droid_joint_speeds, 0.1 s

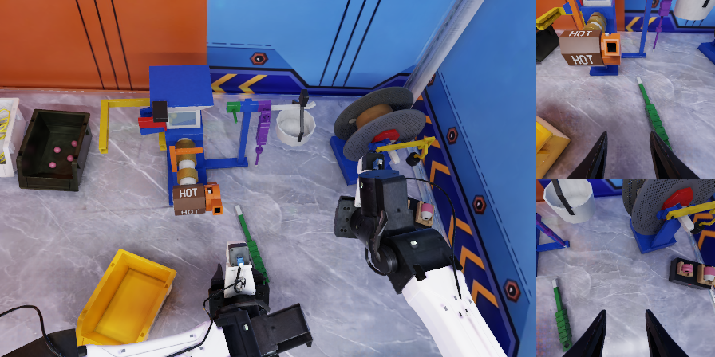R joints 11 67 57 -40 12 13, 322 -282 190, 66 -11 -75, -13 -99 3, 43. L joints -76 112 78 -37 -58 -69, 237 -55 112, 86 5 -51, 6 -100 0, 47. Camera 6 2 847, 50 -16 -85, -9 -99 14

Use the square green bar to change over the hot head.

[0.00, 0.00, 0.01, 0.01, 0.00, 0.00, 0.54, -0.03, 0.66, 0.60, -0.29, -0.14, -0.39, 0.52]
